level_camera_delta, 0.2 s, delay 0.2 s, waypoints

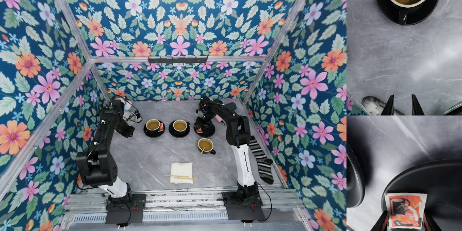R 192 844 576, -32 94 -10, 90 33 27, 44. L -251 703 437, 12 98 16, 81 0 -59, 21. Camera 876, 0 77 64, 100 0 0

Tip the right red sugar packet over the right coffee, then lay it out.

R501499500500499499495 L500500500500499500501
